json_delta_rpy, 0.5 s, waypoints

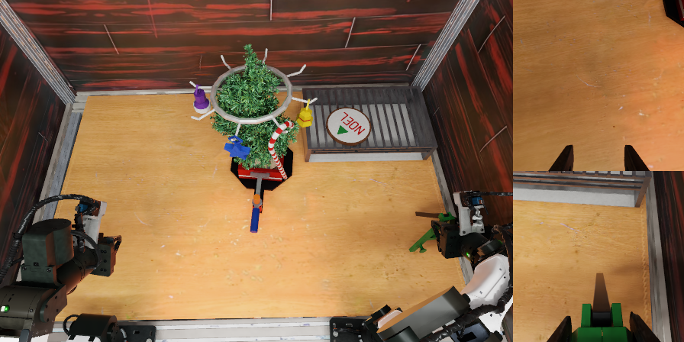R 232 -481 139, 72 7 -69, 10 -99 0, 46. L 194 276 208, 64 -10 -76, -17 -99 -1, 36. Camera -20 -46 924, 46 0 -89, -2 -100 -2

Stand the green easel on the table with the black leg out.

{"right": {"position": {"x": -1.7, "y": -5.4, "z": -2.2}, "rotation": {"roll": 0.0, "pitch": 0.4, "yaw": -1.2}, "grip": 0.01}, "left": {"position": {"x": 2.5, "y": -1.8, "z": 0.1}, "rotation": {"roll": -0.6, "pitch": -0.1, "yaw": -1.0}}}
